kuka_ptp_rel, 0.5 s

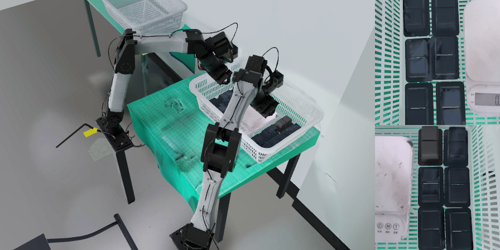R joints 34 119 125 -65 17 25, 449 -69 243, 57 3 -82, 6 -100 0, 79. L joints -23 107 103 -57 -15 -21, 439 170 220, 53 5 -85, 3 -100 -4, 80. Camera -263 -656 1124, 37 56 -74, 84 -55 0

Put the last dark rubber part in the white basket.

R: GRIP(80.0)
L: PTP_REL {A1 -0.05, A2 0.06, A3 -0.18, A4 0.38, A5 -0.06, A6 0.14}
L: GRIP(80.1)
